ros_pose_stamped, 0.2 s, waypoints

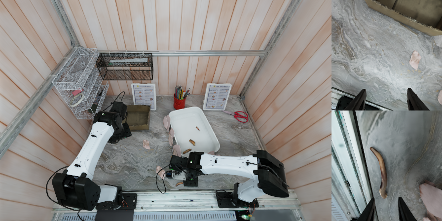R 87 -63 61, 0 -1 -100, 100 -6 0, 35. L 267 284 193, 23 11 -97, 40 -91 -1, 58. Camera -110 52 879, 63 0 -78, -1 -100 -1
right_pose: {position: {x: 0.0872, y: -0.0633, z: 0.0608}, orientation: {x: 0.729, y: 0.685, z: -0.003, w: 0.006}}
right_gripper: {position: 0.0348}
left_pose: {position: {x: 0.2670, y: 0.2837, z: 0.1933}, orientation: {x: -0.971, y: -0.204, z: -0.124, w: 0.030}}
left_gripper: {position: 0.0580}

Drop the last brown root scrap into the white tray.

right_pose: {position: {x: 0.0842, y: -0.0589, z: 0.0510}, orientation: {x: 0.731, y: 0.682, z: -0.002, w: 0.006}}
right_gripper: {position: 0.0357}
left_pose: {position: {x: 0.2671, y: 0.2836, z: 0.1930}, orientation: {x: -0.970, y: -0.207, z: -0.122, w: 0.031}}
left_gripper: {position: 0.0592}
